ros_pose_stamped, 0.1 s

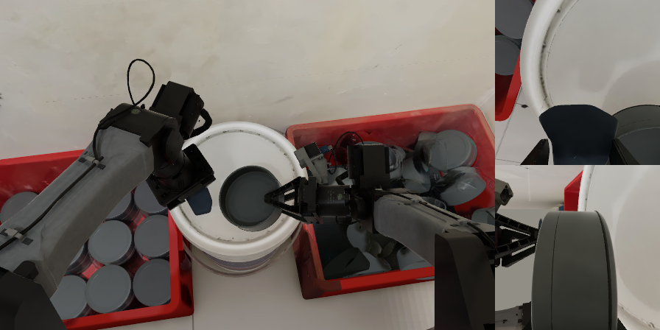R 290 -56 89, 12 94 -32, 7 -32 -94, 43. L 309 97 108, 7 -13 -99, 54 -83 15, 47. Camera 60 -4 718, 44 0 -90, -1 -100 0
right_pose: {position: {x: 0.2904, y: -0.0559, z: 0.0889}, orientation: {x: -0.811, y: 0.006, z: -0.067, w: 0.581}}
right_gripper: {position: 0.0433}
left_pose: {position: {x: 0.3089, y: 0.0970, z: 0.1080}, orientation: {x: 0.955, y: 0.285, z: 0.017, w: 0.075}}
left_gripper: {position: 0.0473}

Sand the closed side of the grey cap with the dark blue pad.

right_pose: {position: {x: 0.3068, y: -0.0317, z: 0.0897}, orientation: {x: -0.811, y: -0.013, z: -0.043, w: 0.583}}
right_gripper: {position: 0.0000}
left_pose: {position: {x: 0.2629, y: 0.0480, z: 0.1339}, orientation: {x: 0.885, y: 0.445, z: 0.026, w: 0.133}}
left_gripper: {position: 0.0041}
